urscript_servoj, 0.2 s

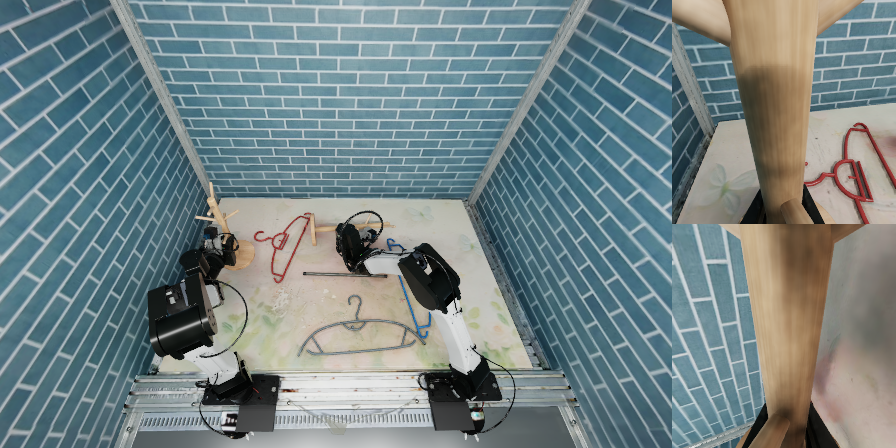R joints 39 132 83 26 27 102, 519 19 85, 92 17 -37, -36 -6 -93, 21. L joints 26 96 31 57 34 5, 417 400 164, 98 -15 -12, -15 -99 -1, 21. Camera -124 65 892, 63 -2 -77, -2 -100 2
servoj([0.6887, 2.2972, 1.4460, 0.4456, 0.4631, 1.7805]) # right
rq_move(198) # right
servoj([0.4473, 1.6691, 0.5365, 0.9967, 0.5870, 0.0867]) # left
rq_move(198) # left

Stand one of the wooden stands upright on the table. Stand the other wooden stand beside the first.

servoj([0.6403, 2.1943, 1.3676, 0.4904, 0.3979, 1.6052]) # right
rq_move(255) # right
servoj([0.3394, 1.6246, 0.5286, 0.9636, 0.4641, 0.0594]) # left
rq_move(255) # left
